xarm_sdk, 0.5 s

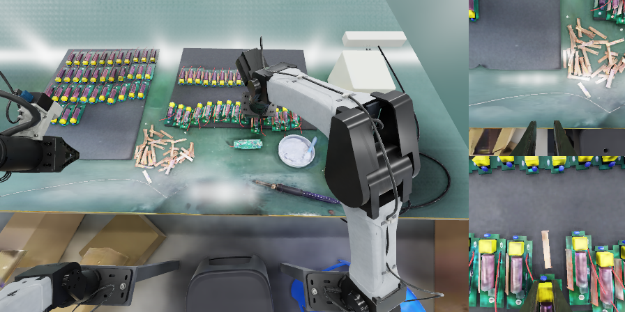R 498 -103 38, 42 -2 -91, -8 -100 -2, 15. L 265 330 175, 41 0 -91, 0 -100 0, 19. Camera 81 -45 566, 43 2 -90, 2 -100 -1
right.set_servo_cartesian([498.1, -102.8, 38.3, -178.9, -25.0, -5.2])
right.set_gripper_position(134)
left.set_servo_cartesian([264.7, 330.1, 174.8, -179.9, -24.4, -0.3])
left.set_gripper_position(178)

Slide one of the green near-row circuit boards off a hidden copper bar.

right.set_servo_cartesian([494.9, -107.3, 24.2, -179.9, -23.7, -4.3])
right.set_gripper_position(256)
left.set_servo_cartesian([264.7, 330.1, 175.0, -179.9, -24.5, -0.3])
left.set_gripper_position(185)
